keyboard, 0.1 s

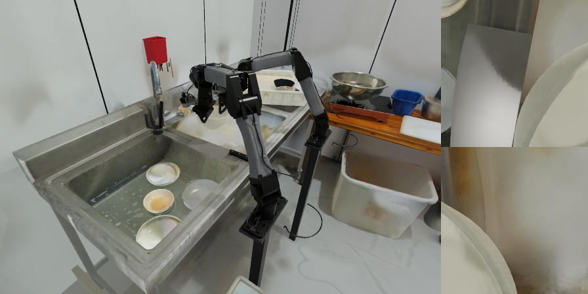R 5 507 1104, -42 91 5, 61 24 76, 8. L -75 486 967, -8 96 27, 41 -21 89, 7. Camera 707, 0 55 84, 100 0 0

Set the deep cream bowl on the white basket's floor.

R> x6 L> x7
